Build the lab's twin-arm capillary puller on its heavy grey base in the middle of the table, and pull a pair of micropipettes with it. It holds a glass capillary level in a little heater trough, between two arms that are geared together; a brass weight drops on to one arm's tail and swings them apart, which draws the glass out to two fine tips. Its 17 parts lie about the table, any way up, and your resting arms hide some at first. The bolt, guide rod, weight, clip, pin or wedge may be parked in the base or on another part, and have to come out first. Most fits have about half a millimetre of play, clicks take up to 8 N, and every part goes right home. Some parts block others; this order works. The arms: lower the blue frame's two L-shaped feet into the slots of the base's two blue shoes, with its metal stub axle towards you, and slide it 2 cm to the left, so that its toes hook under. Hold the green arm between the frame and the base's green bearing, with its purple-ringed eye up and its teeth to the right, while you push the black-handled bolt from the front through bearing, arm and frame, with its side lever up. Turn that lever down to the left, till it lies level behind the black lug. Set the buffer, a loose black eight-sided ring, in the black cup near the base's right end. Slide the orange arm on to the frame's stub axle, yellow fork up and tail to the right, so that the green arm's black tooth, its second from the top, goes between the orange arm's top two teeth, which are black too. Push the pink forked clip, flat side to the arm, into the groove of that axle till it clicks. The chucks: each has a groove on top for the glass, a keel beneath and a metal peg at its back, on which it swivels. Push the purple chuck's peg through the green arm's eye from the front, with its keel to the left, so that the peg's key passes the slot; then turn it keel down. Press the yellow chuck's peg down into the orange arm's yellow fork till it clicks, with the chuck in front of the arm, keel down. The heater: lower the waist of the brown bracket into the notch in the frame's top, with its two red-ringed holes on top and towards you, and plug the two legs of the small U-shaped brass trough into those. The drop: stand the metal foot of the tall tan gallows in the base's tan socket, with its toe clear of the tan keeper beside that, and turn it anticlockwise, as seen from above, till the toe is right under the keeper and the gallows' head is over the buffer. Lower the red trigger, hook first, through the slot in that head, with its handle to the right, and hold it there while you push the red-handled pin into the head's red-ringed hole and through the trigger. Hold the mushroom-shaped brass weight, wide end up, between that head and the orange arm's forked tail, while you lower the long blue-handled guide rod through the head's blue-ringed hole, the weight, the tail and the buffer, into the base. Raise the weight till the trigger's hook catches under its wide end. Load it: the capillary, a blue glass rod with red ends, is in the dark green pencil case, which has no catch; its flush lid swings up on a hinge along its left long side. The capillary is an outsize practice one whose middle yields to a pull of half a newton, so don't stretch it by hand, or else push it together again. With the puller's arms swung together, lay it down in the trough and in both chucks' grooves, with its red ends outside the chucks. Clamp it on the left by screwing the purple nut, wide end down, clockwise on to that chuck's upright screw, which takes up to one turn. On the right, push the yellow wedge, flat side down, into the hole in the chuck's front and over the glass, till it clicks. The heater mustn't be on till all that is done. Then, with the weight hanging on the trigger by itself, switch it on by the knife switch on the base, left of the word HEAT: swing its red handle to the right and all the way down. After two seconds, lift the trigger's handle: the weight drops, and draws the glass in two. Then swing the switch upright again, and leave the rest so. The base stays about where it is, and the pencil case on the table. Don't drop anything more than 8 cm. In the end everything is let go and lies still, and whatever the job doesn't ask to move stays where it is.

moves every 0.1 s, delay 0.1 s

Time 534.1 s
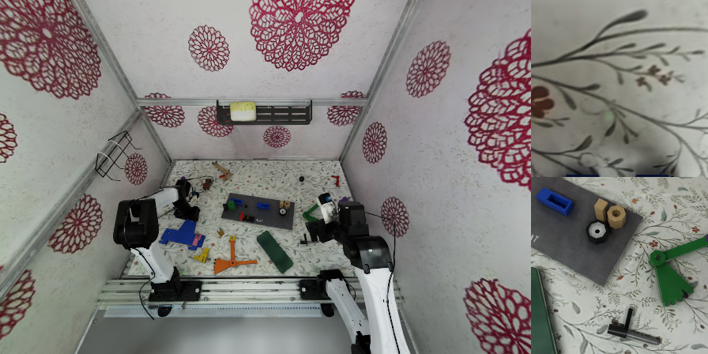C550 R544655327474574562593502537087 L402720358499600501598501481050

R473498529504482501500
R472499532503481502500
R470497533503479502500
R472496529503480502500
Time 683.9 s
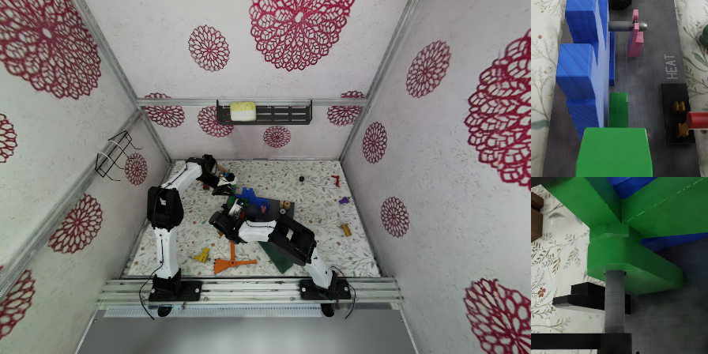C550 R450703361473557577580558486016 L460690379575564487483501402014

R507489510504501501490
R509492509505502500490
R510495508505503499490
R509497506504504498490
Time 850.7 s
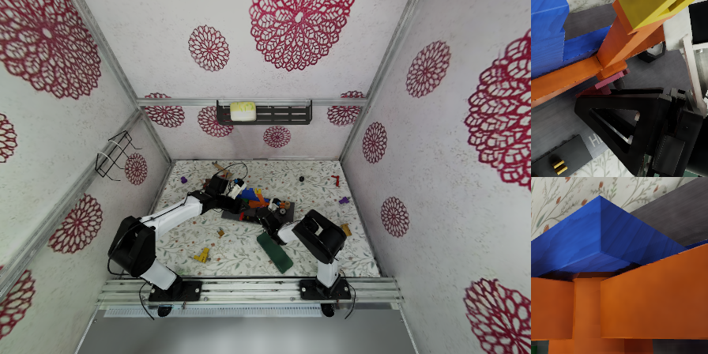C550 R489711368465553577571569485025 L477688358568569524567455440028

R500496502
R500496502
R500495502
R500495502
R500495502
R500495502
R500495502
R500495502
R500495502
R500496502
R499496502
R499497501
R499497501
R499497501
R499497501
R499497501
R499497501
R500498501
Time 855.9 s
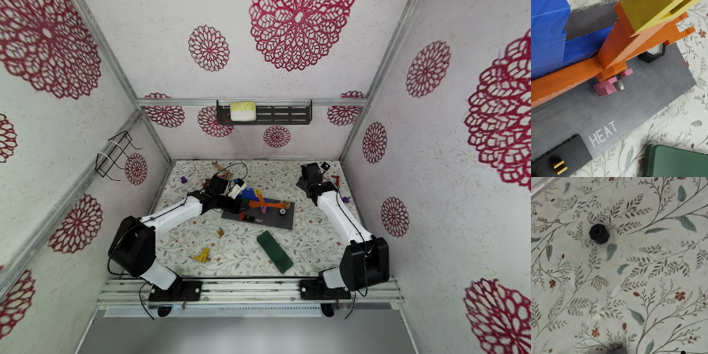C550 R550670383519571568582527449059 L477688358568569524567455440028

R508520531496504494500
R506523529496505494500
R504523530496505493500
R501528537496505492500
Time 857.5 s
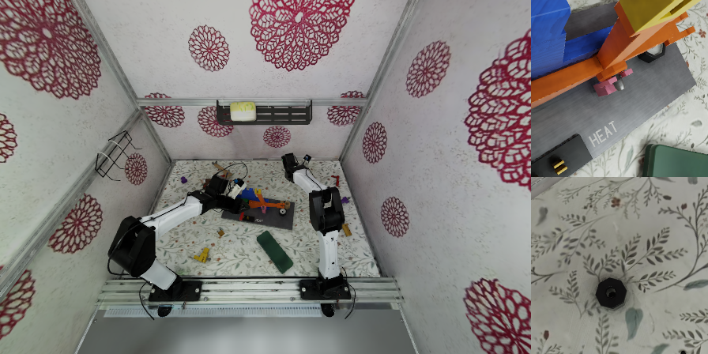C550 R547695416541570559577508437059 L477688358568569524567455440028

R496524500494502496500
R496525498494502497500
R496525498494502497500
R496526498493503497500
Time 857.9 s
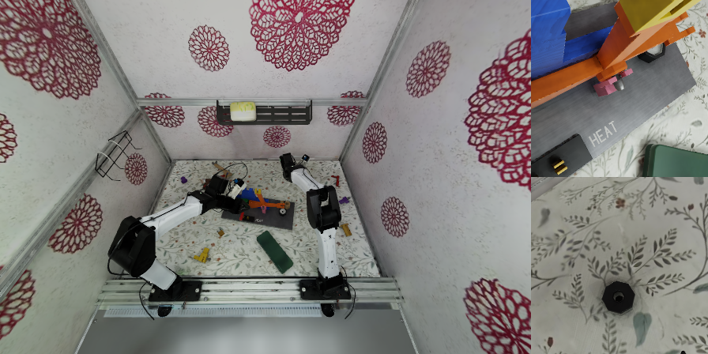C550 R546697417542569559577507437059 L477688358568569524567455440028

R496524498494502497500
R497522496494502497500
R499521493493502497500
R500520493493502497500
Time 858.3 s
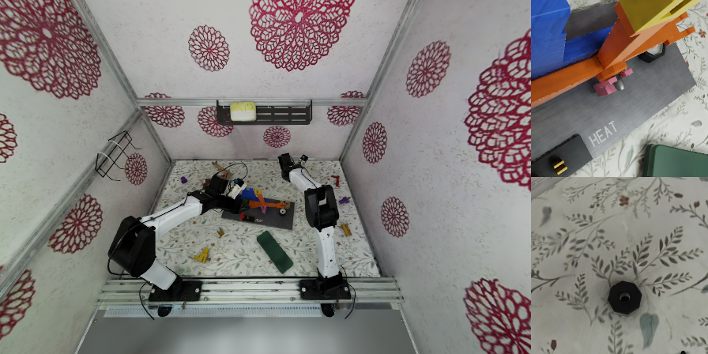C550 R545698419543569558576507436059 L477688358568569524567455440028

R500520493493501497500
R500520493494501498500
R499520493494501498500
R500520493494501498500
R499520493494501498500
R499520493494501498500
R499520493494501498500
R500520493494501498500
R499520493494501498500
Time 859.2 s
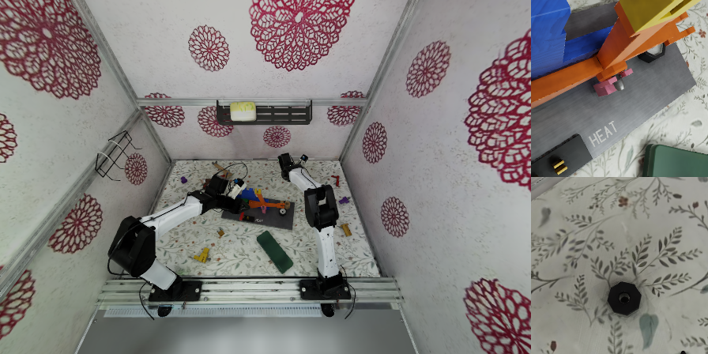C550 R545698419543569558576506436059 L477688358568569524567455440028

R500519493494501498500
R500517493494501498500
R500516493494501498500
R500515494495500498500
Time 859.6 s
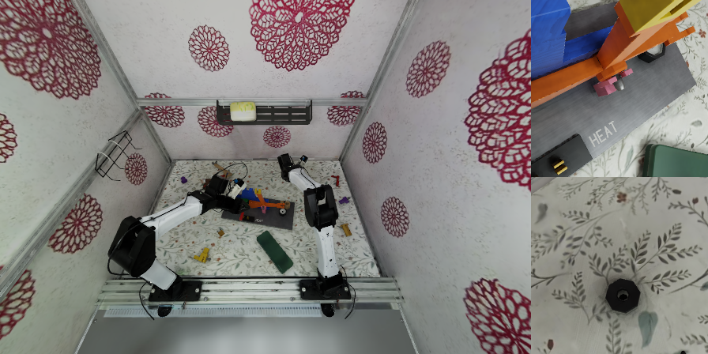C550 R545699418544570557576506435059 L477688358568569524567455440028

R500514495495500498500
R499514495495500498500
R499514495495500498500
R500514495495500498500
R500514495495500498500
R499514495495500498500
R499514495496501498500
R500514495496501498500
R500514495495500498500
R500514495495500498500
R500514495495500498500
R503514494496496498500
R506514493496491498500
R509514491497484497500
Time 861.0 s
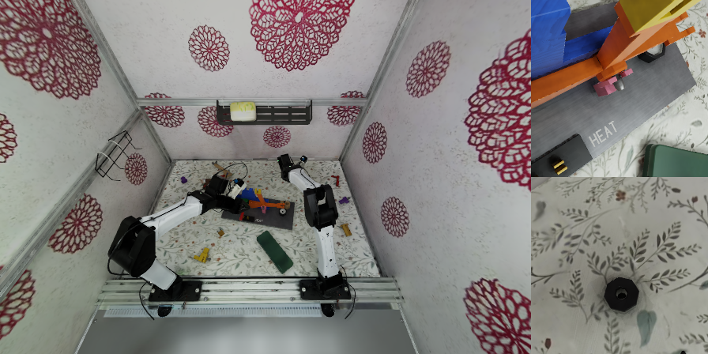C550 R545702417544570557578503437059 L477688358568569524567455440028

R509504493499477499500
R509490499503474501500
R506483505505474502500
R499485507505477502500
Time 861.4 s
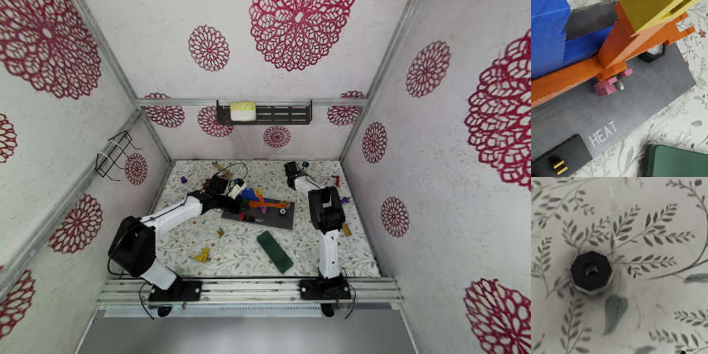C550 R550706413536572560587498450059 L477688358568569524567455440028

R496491505504477501500
R496496501502477501500
R498497499502480501500
R499494500502483502500
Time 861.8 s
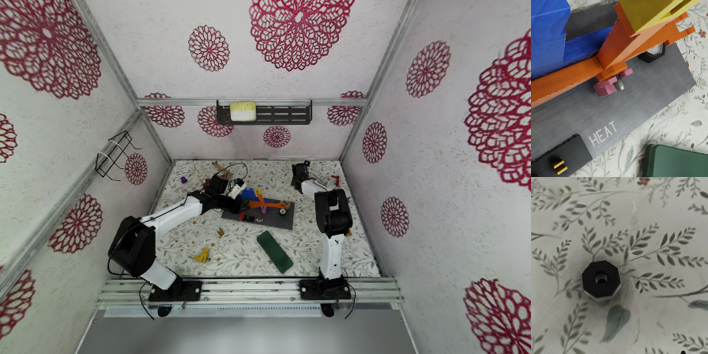C550 R551705412522571567595499469059 L477688358568569524567455440028

R497492501503484502500
R495492501503487502500
R494494500502491502500
R494494500502494502500
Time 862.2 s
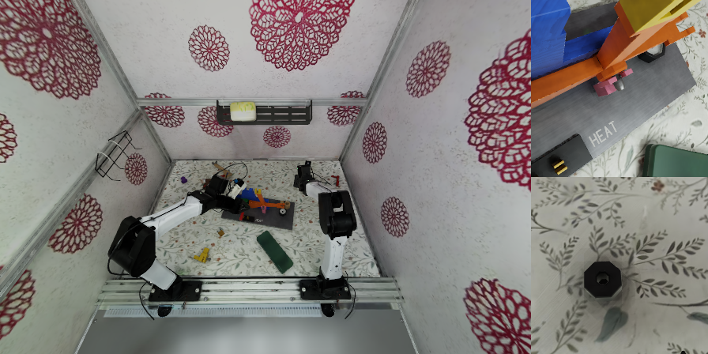C550 R552705413516570570598499479059 L477688358568569524567455440028

R495495500501496502500
R496496499501496503500
R496496499501497503500
R496496499501497503500
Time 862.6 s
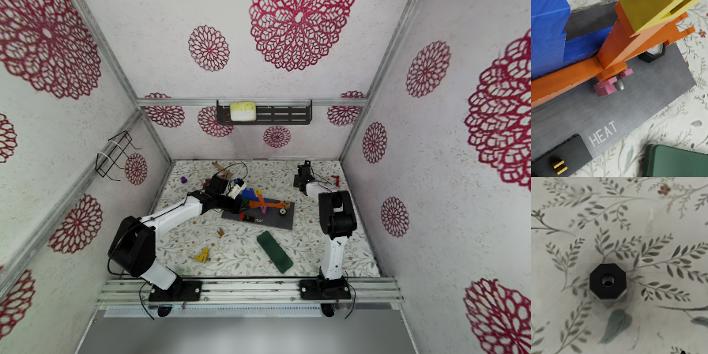C550 R551704413514570570598499481059 L477688358568569524567455440028

R497496498501497502500
R497496498501497502500
R497496498501498502500
R497496498501498502500
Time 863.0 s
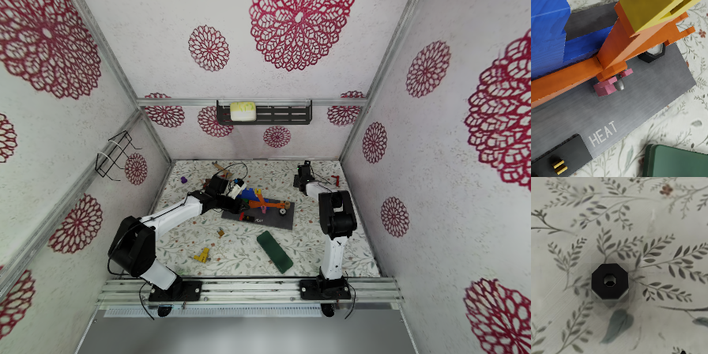C550 R551704413514570570598499481059 L477688358568569524567455440028

R497496498501498503500
R497496498501498503500
R497495499501498503500
R497496498501498502500
R497496498501498502500
R497496498501498502500
R497496498501498503500
R497496499501498503500
R498496499501498502500
R498496499
R499496499
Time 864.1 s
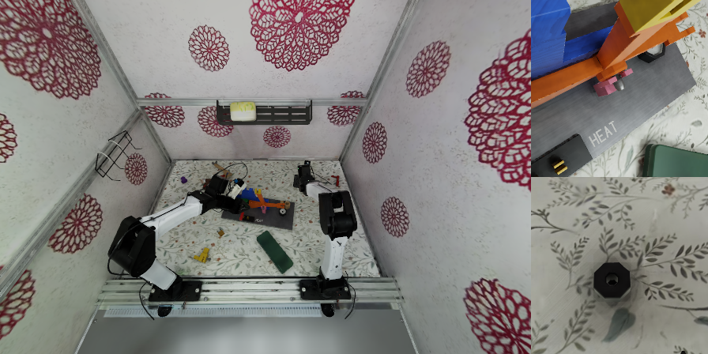C550 R551704413513570571598500482059 L477688358568569524567455440028

R499496499
R499497499
R499498499
R499497499
R500507509
R502516518
R503523526
R503529529
R502525520
R501520517
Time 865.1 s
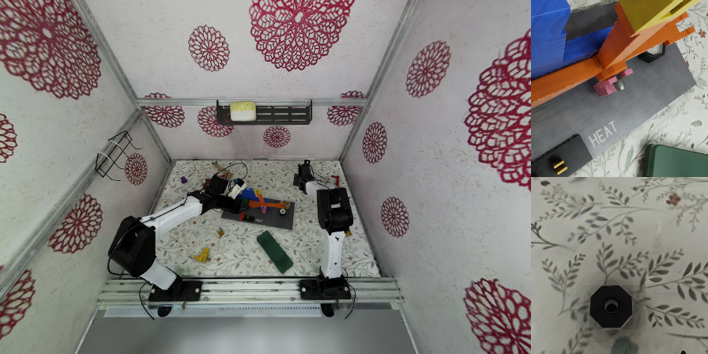C550 R552710419513570571598500481059 L477688358568569524567455440028

R500515517
R500514518
R500516515
R501517512
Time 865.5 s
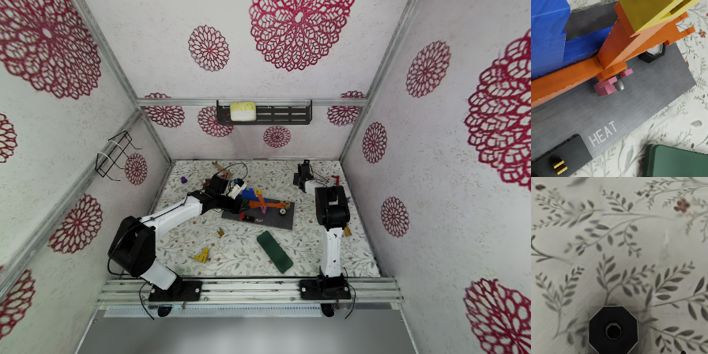C550 R552712423513569572598501482059 L477688358568569524567455440028

R501516511
R501514510
R500514510
R500515510
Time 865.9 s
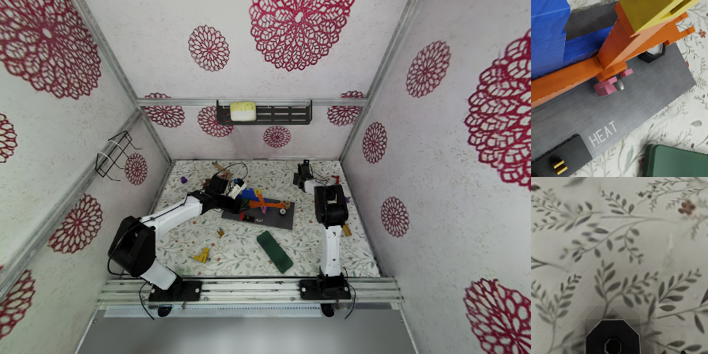C550 R553714425513569572598500482059 L477688358568569524567455440028

R500515510
R500514507
R500512505
R500511504
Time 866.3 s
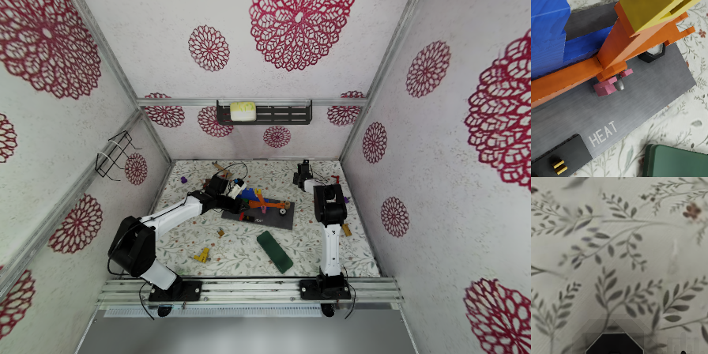C550 R553715427513569572598501482059 L477688358568569524567455440028

R500511504
R500510504
R500510504
R500511504
R500511504
R500511504
R500511504
R500511504
R500510502
R499506501
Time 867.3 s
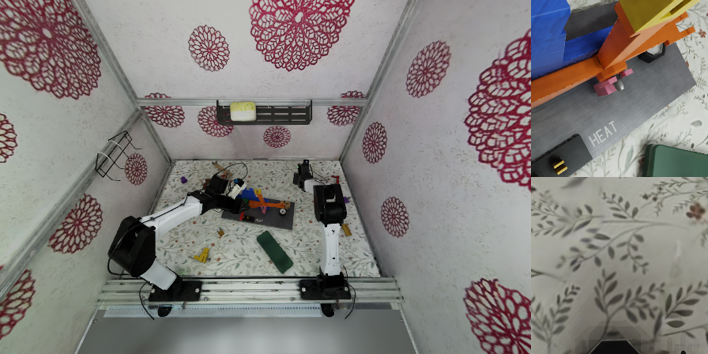C550 R553717427512569571598501482059 L477688358568569524567455440028

hold
R498499501
hold
hold
R499499500500500500460
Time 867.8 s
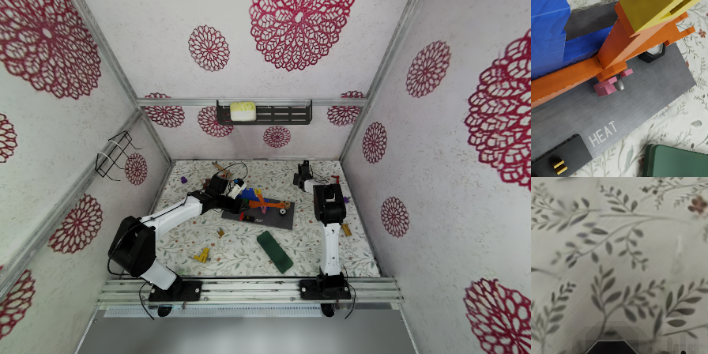C550 R553718427512569571598501482059 L477688358568569524567455440028

R499499500500500500460
R499499500500500500460
R499500500500499500471
R499500500500499500471
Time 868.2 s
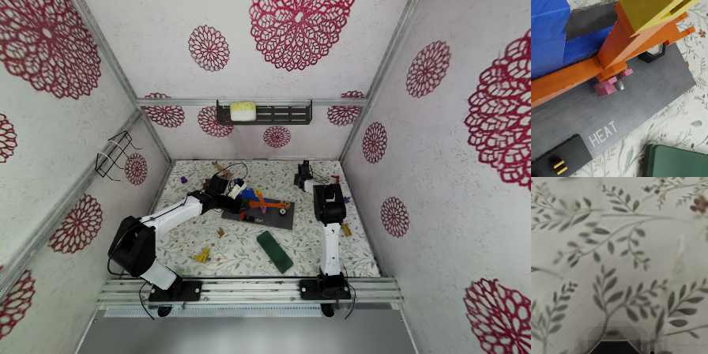C550 R553718427511570571598501483030 L477688358568569524567455440028

R499500500500500500471
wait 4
R499491494
R499482488
R498475478500499500490
R498469469500498500490
R495467461500495500490
R493470457500493500490
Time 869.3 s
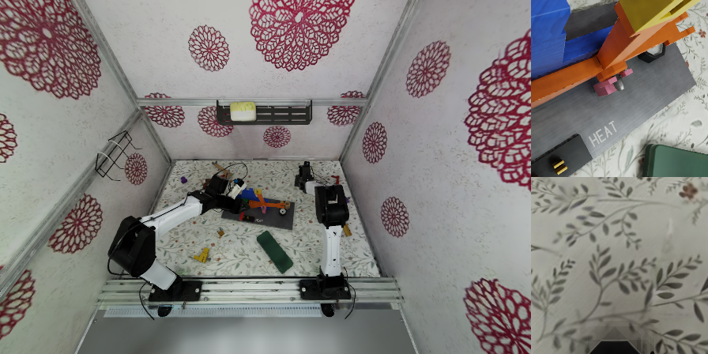C550 R553715422511570570599501483030 L477688358568569524567455440028

R492478458500492500490
R492482458500490500490
R490483458500489500490
R489481456501489500490
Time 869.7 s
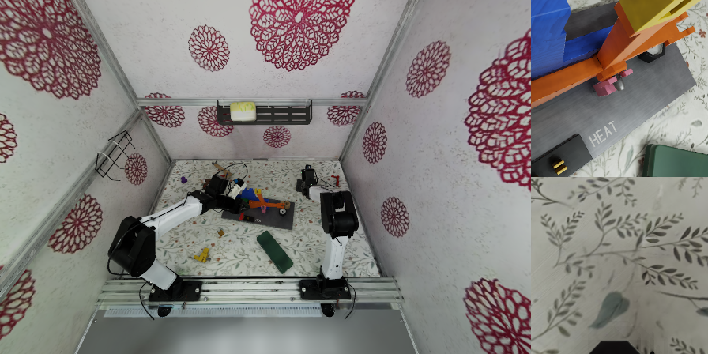C550 R553710408507572569599501490030 L477688358568569524567455440028

R488479456502488500490
R488481455502488500490
R487483455502487500490
R485486454501486500490
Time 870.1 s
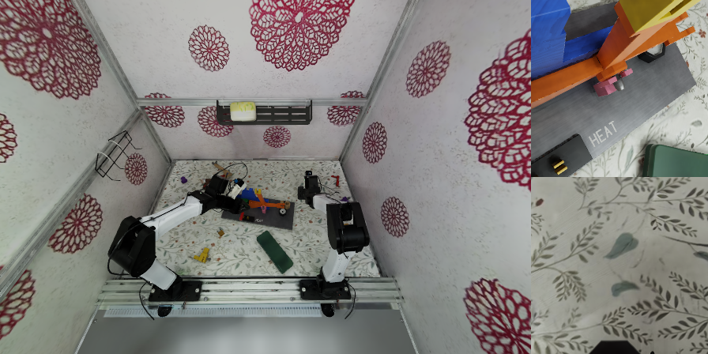C550 R551706394500572569600501499030 L477688358568569524567455440028

R484488453501485500490
R483490453500484499490
R480495450499483499490
R478499449499482499490
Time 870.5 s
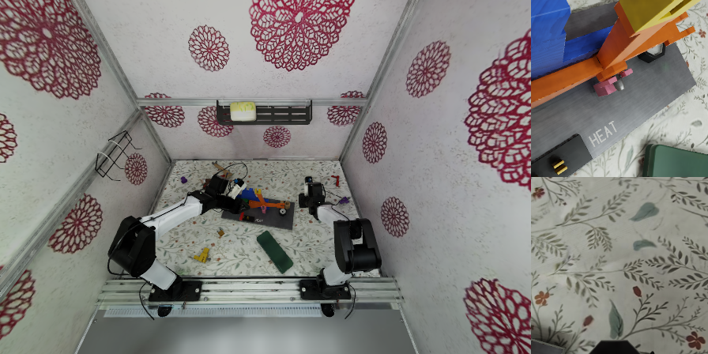C550 R547701380490570570599501513030 L477688358568569524567455440028

R478502448498481500490
R476506448498480500490
R474508450498478500490
R475510456497480500490
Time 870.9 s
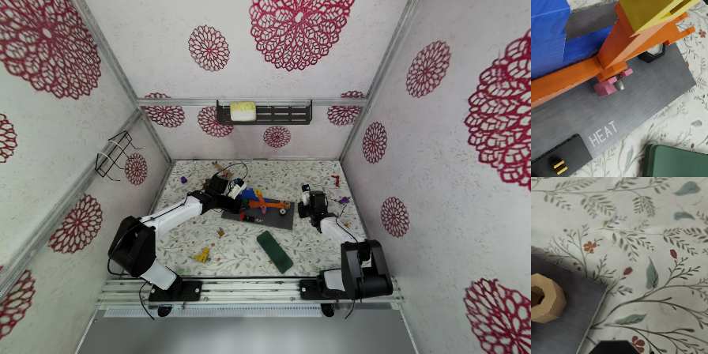C550 R542700368480570569596500528030 L477688358568569524567455440028

R473514461498479500490
R473516466499479500490
R476516471499481500490
R477512482501484501490
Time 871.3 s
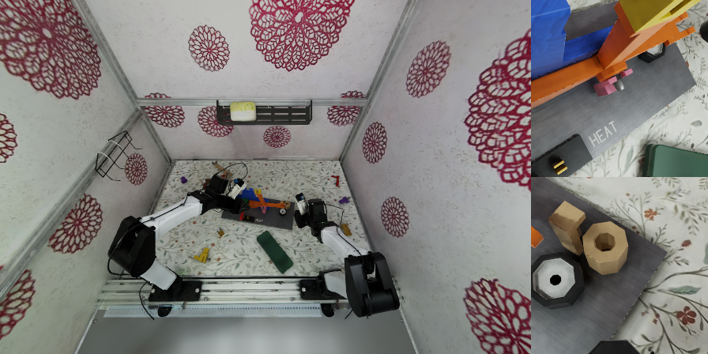C550 R535705357467572561588501547030 L477688358568569524567455440028

R478506493502487501490
R478506496502489501490
R483507499501492501490
R487503501501495501490
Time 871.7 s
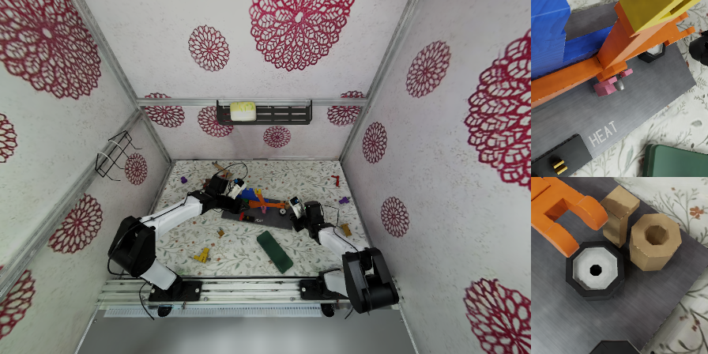C550 R530707356461571558584500555030 L477688358568569524567455440028

R489500503502496501490
R489498505502497501490
R489496507502498502490
R490495508502498502490
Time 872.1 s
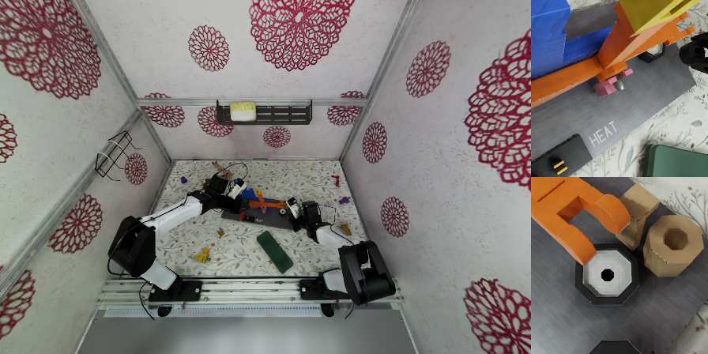C550 R528709357460572557583501556030 L477688358568569524567455440028

R492494506502499501490
R494495502
R495495500
R497496500
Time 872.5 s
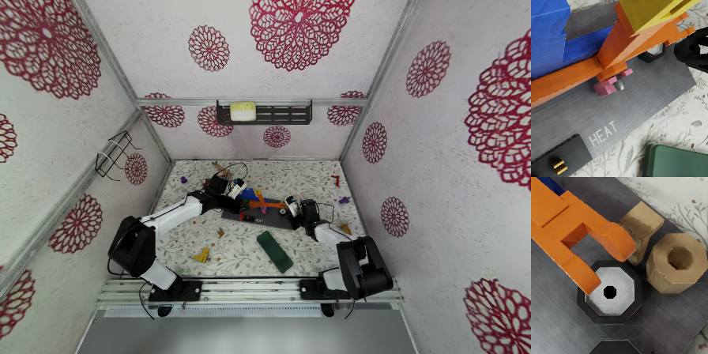C550 R527709359459571557582500557030 L477688358568569524567455440028

R497496500
R497496500
R497496500
R498496500
R498496500
R498496500
R498496500
R498496500
R498496500
R499496500
R499496501
R500496501
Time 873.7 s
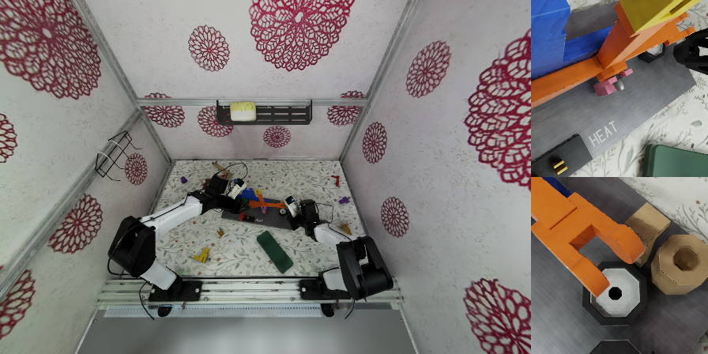C550 R526709358459571557582501557030 L477688358568569524567455440028

R500497501
R500497500
R500497500
R500497500
R500497500
R500497500
R500497500
R500498500
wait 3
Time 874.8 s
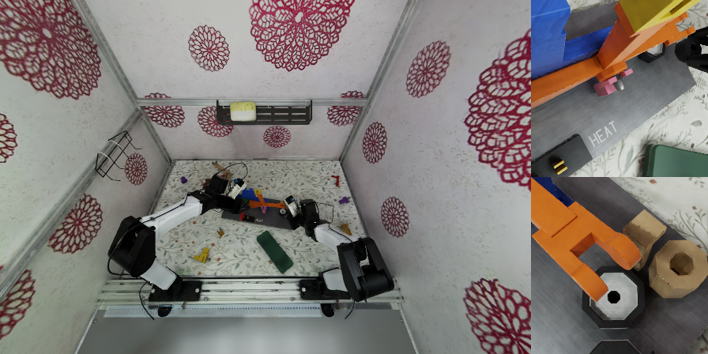C550 R526708359459570558582500557030 L477688358568569524567455440028

R498501503501500501490
R495501507
R493502509501500502490
R492504511
R492504512501500501490
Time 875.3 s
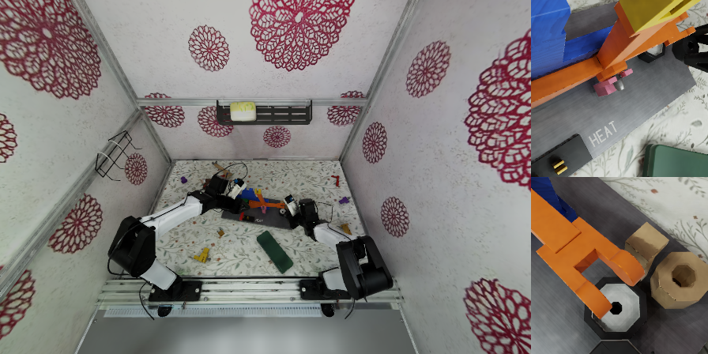C550 R525707360458569559582501558030 L477688358568569524567455440028

R492503513502500502490
R493503513
R494503512
R494501511
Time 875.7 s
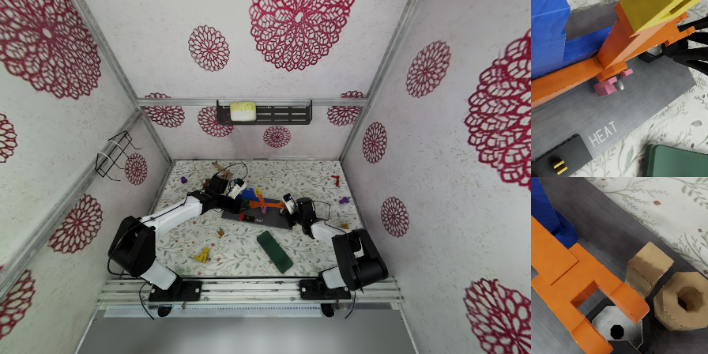C550 R522708364457568560582501558030 L477688358568569524567455440028

R494502510501500501490
R495503509
R496505508500501501490
R497504506
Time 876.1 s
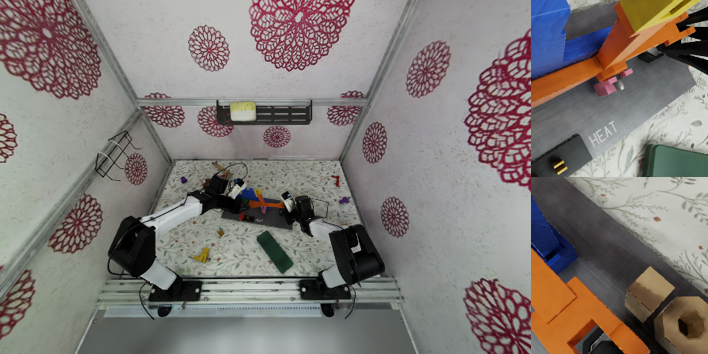C550 R520708366456566561582501558030 L477688358568569524567455440028

R498504504
R499504503
R500504502
R500505502
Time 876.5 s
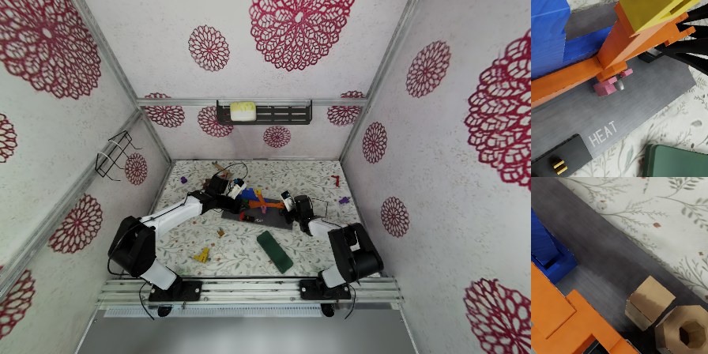C550 R520707367456565562582501557030 L477688358568569524567455440028

R500505501
R500505501
R500505501
R500505501
R500505501
R500504501
R500503501
hold
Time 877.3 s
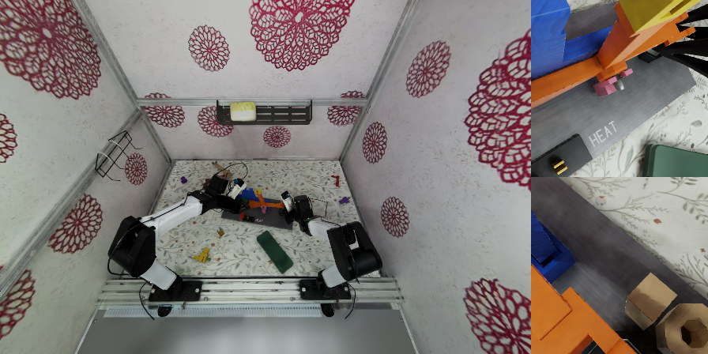C550 R520709367456566561582502557030 L477688358568569524567455440028

hold
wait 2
R501502500
R501502500
R501503500
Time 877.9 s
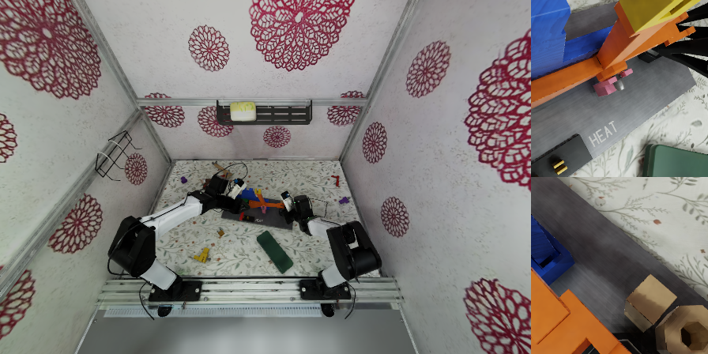C550 R520709367456566561582501557030 L477688358568569524567455440028

R501502500
R501502499
R501502499
R501502499
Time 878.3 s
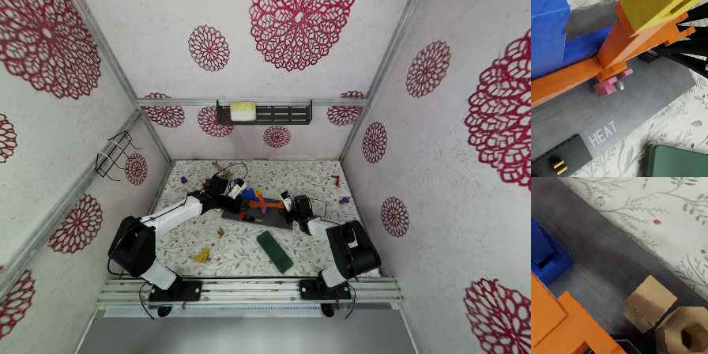C550 R520709367456566561582501557030 L477688358568569524567455440028

R501502499
R501502498
R501502498
R501502498
R501502498
R501502498
R501502498
R501502498
R501502498
R501502498
R501502499
R501502499
R501501499
R501502498
R501502498
R501502499
R501502499
R501502499
R501502498
R501502498
R501502498
R501501499
R501502498
R501501499
R501501498
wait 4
R500502499
R500502499
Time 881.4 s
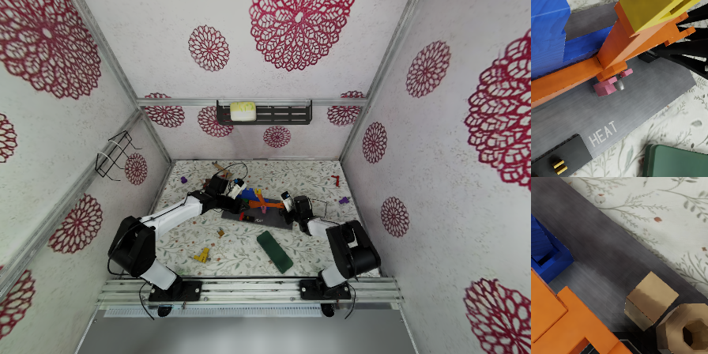C550 R520710367456566561582502557030 L477688358568569524567455440028

R500503499
R500503500
R500504500
R500504500
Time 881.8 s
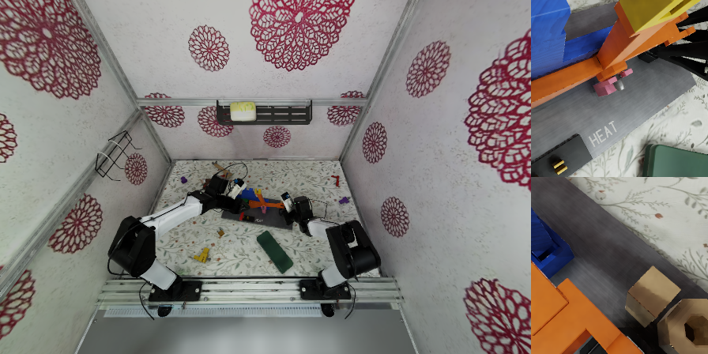C550 R520710367456566561582501557030 L477688358568569524567455440028

R499505500
R500505500
R500506500
R500506499
